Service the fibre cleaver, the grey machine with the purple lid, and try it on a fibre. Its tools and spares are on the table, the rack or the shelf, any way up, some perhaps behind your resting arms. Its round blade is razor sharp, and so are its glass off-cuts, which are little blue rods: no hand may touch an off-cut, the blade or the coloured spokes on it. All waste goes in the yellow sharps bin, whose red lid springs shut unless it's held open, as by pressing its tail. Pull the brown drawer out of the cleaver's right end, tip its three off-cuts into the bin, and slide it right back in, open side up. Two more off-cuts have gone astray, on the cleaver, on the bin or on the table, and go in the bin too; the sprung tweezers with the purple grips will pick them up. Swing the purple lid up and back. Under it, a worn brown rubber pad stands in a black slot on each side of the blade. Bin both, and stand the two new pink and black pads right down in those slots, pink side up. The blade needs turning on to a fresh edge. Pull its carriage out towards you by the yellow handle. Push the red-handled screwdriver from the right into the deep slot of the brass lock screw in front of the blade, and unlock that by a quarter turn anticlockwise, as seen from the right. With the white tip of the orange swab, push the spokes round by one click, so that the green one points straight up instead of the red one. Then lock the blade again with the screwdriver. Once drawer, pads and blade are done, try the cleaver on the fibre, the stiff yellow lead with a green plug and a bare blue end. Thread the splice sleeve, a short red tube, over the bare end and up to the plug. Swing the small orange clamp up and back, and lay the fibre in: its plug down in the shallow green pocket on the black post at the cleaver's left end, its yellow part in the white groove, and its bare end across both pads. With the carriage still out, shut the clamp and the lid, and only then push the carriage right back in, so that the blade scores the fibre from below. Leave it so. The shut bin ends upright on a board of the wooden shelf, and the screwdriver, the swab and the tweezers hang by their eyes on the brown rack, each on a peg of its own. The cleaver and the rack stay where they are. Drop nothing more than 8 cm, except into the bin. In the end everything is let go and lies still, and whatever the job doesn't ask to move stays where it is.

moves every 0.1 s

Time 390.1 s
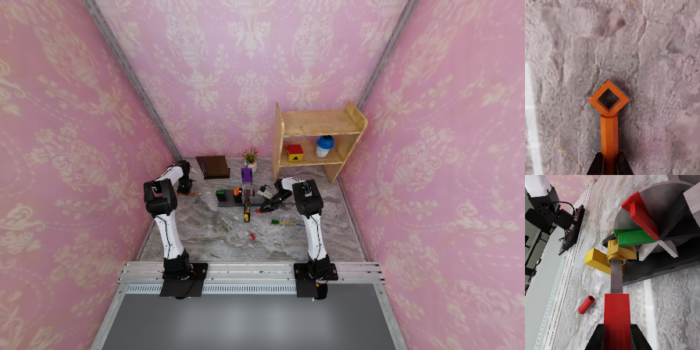C553 R495712347417537458496572570020 L375725385474597500501500600011

hold
hold
R499499500501502499490 L500485500501500501490
R497498501502504498490 L500470501502500501490
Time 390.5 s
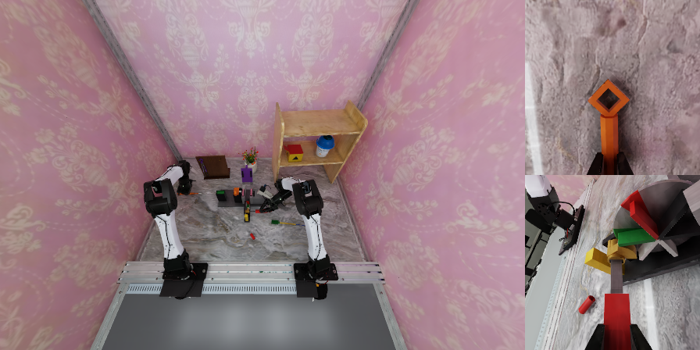C553 R495712347417537458497573569020 L375725385475597499501501600011

R495497502503506497490 L499456502503500501490
R497498505512504497490 L507447502506504504490
R497500507520502497490 L516443498507508507490
R497501508522500497490 L519453494505509507490
